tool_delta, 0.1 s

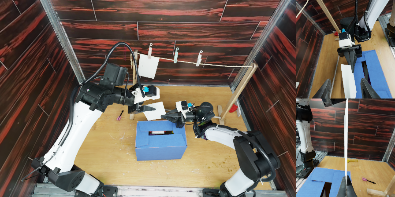R 70 618 391, -100 -8 -5, -5 -7 100, 1. L 16 485 367, 83 53 18, -1 34 -94, 49. Camera 893, 0 78 63, 100 0 0

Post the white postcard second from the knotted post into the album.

R500500500500500500499 L488497510493502473501
